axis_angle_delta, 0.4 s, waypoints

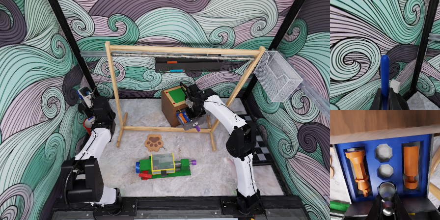R 431 -95 158, 23 7 -97, 34 -94 1, 16. L 400 466 344, 56 83 1, 83 -56 0, 9. Camera -128 68 888, 65 0 -76, -1 -100 0

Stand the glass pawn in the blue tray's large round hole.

right position: 0.1 0.0 0.0; rotation: 0.74 -0.68 0.01 0.7; gripper: 1.2
left position: 0.0 0.0 0.0; gripper: 0.0
